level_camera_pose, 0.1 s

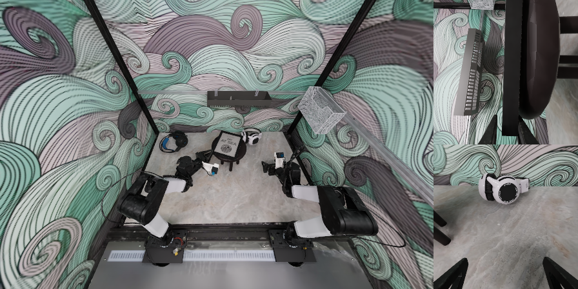R 337 693 443, -21 37 90, 98 8 20, 88. L -32 598 449, 68 1 74, 0 100 -1, 20. Camera 795, 0 76 65, 100 0 0
R584673361479537590598508520088 L492650362568501574500600499020

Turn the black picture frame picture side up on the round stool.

L492652362568503573499600496045
